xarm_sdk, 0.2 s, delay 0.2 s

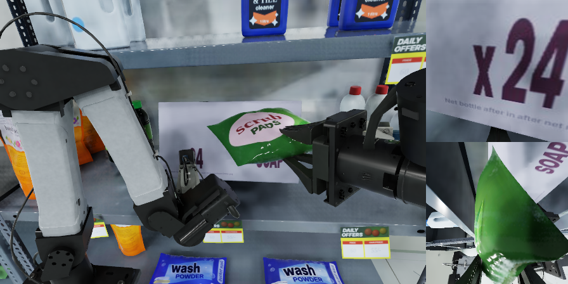R 73 -58 256, 73 66 -15, -12 -10 -99, 38. L 234 142 64, 96 21 -16, 21 -98 -2, 0. Camera -249 1 419, 89 14 -44, 13 -99 -6
right.set_servo_cartesian([72.9, -57.6, 256.1, -98.7, 0.3, -47.9])
right.set_gripper_position(352)
left.set_servo_cartesian([234.0, 141.5, 63.9, -172.8, -80.8, 5.2])
left.set_gripper_position(0)

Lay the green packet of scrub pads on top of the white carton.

right.set_servo_cartesian([72.9, -57.5, 256.2, -98.8, 0.3, -47.8])
right.set_gripper_position(0)
left.set_servo_cartesian([227.4, 143.4, 24.9, -177.6, -80.2, 10.2])
